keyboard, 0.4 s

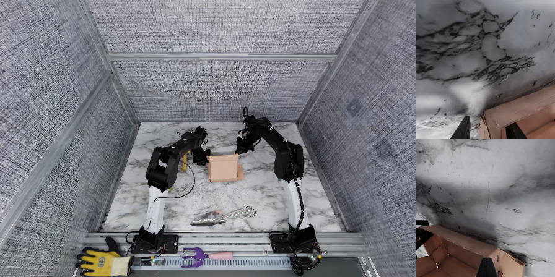R 164 820 566, -48 87 -10, 88 48 -2, 0. L -2 854 515, 40 91 -3, 91 -40 5, 34. Camera 881, 0 77 64, 100 0 0

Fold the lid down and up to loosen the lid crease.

L> a1
